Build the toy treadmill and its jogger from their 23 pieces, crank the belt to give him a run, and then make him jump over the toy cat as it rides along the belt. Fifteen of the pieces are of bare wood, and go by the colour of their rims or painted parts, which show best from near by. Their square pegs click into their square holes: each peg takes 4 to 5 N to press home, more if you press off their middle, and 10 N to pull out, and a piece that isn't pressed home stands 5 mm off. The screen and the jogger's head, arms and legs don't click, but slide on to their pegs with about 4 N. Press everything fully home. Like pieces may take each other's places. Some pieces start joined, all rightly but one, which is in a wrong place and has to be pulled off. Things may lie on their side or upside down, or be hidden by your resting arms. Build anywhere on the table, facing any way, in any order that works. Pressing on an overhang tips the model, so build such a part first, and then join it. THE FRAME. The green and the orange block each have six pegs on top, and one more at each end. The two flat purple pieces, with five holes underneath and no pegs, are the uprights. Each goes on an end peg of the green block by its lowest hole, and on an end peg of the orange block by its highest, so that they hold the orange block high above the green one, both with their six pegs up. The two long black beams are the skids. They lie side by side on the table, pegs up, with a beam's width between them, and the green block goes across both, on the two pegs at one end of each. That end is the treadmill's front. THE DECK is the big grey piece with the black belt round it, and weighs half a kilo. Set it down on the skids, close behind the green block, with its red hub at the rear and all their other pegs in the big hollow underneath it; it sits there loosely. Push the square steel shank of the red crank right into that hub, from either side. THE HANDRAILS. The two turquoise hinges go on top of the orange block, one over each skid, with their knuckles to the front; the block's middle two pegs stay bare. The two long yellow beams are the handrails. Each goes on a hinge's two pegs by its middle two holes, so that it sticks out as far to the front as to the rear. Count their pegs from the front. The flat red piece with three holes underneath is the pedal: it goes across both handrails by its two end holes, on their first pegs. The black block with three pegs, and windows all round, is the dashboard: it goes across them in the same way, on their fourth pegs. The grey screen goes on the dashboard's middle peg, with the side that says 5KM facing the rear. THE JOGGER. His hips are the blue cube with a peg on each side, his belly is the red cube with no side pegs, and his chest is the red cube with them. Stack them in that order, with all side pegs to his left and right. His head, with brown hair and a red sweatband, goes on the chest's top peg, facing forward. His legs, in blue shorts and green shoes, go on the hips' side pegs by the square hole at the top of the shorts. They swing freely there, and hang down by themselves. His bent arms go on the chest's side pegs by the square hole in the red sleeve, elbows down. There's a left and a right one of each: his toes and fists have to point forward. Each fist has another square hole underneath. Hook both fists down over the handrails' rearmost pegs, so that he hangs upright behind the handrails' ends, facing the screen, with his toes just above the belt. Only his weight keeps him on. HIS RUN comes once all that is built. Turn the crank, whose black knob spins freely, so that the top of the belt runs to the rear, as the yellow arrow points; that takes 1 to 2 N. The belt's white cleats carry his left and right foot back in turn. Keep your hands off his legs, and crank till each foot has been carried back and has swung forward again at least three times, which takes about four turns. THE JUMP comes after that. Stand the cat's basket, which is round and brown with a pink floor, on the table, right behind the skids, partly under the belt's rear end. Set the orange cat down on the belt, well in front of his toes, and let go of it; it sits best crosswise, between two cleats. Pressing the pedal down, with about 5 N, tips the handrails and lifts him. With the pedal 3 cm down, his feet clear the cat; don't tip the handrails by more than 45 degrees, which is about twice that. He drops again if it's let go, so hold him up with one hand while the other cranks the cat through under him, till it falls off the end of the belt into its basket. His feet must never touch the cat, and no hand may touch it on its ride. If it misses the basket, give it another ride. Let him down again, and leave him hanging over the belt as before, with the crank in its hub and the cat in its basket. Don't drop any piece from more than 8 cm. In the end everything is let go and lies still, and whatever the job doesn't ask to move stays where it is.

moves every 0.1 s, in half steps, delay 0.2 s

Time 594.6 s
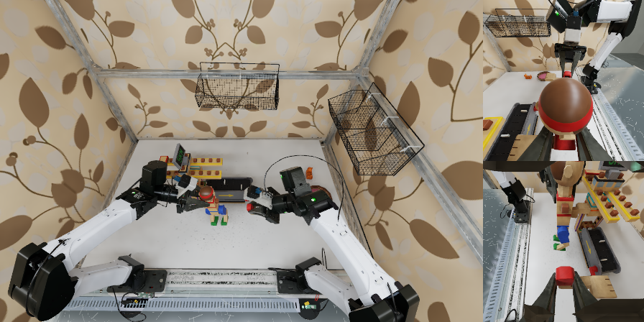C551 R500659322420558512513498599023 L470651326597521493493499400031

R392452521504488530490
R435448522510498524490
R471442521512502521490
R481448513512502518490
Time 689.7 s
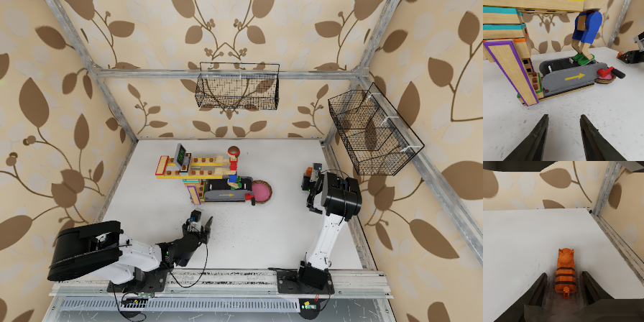C551 R585713394508540591600500491052 L461693331532528591594500467048

R502506504
R502506504
R500506503
R500508500
R501506498
R501504498
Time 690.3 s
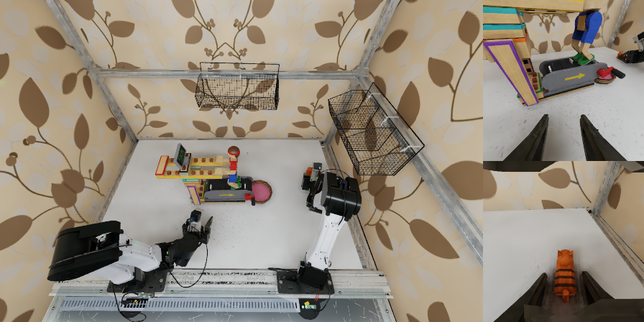C551 R585713395509540591600500490052 L461693331532528591594500467048

hold
hold
R500502500500502500460
R500502500500502500460
R500502500500500500473
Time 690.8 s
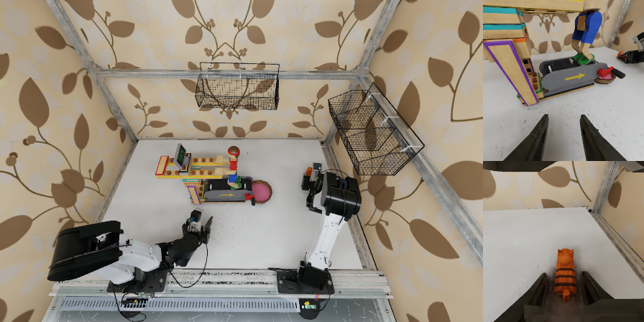C551 R585714394509540591599500490033 L461693331532528591594500467048

R500502500500500500480
R500502500500500500480
R500502500500500500480
hold
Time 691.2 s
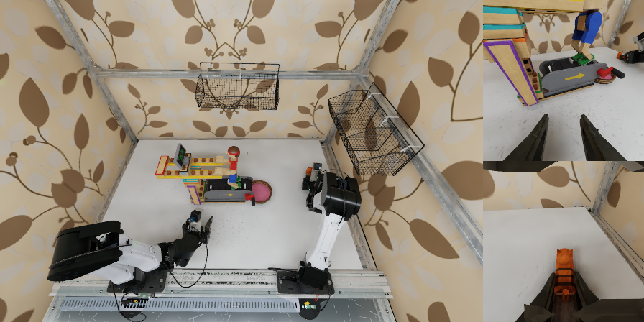C551 R585714395510540591599500489027 L461693331532528591594500467048

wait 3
R500474500 L502474511504494488460
R500448500 L503448520507488476460
R498416499 L503402534514478453474
R497386498 L502366546519468435494
R483400490502494494490 L497338552521468426500
